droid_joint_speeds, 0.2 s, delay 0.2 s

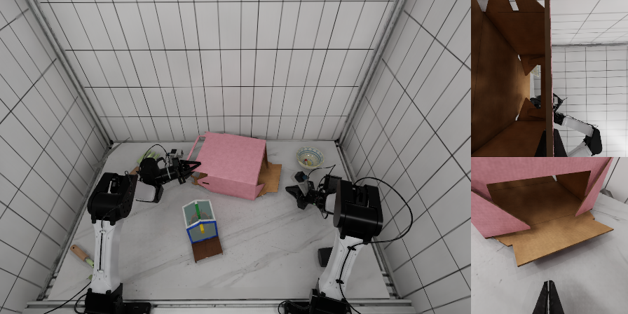R joints -15 119 52 20 -57 -44, 437 -276 38, 58 72 -39, 79 -62 4, 0. L joints -7 137 73 70 64 -94, 502 97 123, 35 -94 1, 0 1 100, 3. Camera -130 -64 898, 66 1 -75, 0 -100 -1

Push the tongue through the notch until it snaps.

[0.08, 0.11, -0.10, 0.22, 0.05, 0.11, 1.00, 0.00, -0.04, -0.02, -0.03, -0.02, 0.04, 1.00]
